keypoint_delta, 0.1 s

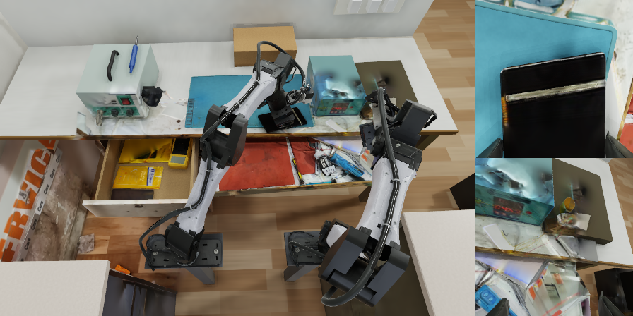R 381 647 458, 25 59 76, 92 -40 1, 68. L 150 797 603, 37 93 6, 22 -2 -98, 77. Camera 871, -2 87 48, 100 2 0

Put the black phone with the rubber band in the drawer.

R500500500496502500504498500 L475464483506497522507495495
